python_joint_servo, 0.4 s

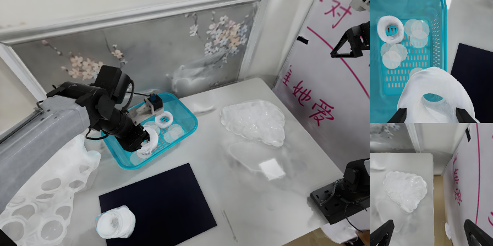R joints -13 75 98 -83 -7 -10, 274 -448 329, 52 0 -86, -1 -100 -1, 95. L joints -36 108 92 -57 15 35, 319 120 145, 8 -38 -92, -96 -28 3, 48. Camera -12 114 655, 54 -20 -82, -35 -94 0
right.servo_j([-0.233, 1.313, 1.718, -1.447, -0.119, -0.182])
right.gripper.move(0.095)
left.servo_j([-0.626, 1.888, 1.609, -0.989, 0.260, 0.605])
left.gripper.move(0.048)

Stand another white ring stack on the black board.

left.servo_j([-0.706, 1.698, 1.359, -0.892, 0.214, 0.507])
left.gripper.move(0.044)
